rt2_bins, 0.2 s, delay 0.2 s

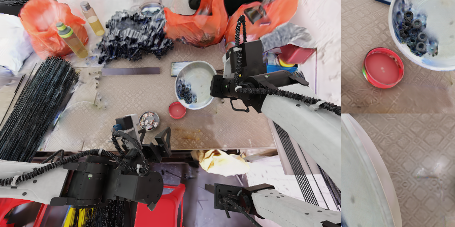R 359 -173 152, 55 23 -81, 10 -97 -21, 7. L 161 19 173, 88 -22 -43, -1 -89 45, 94. Camera 42 -73 593, 40 11 -91, 13 -99 -6

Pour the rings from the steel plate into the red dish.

0 128 129 130 117 115 126 255 128 128 128 128 128 128 1
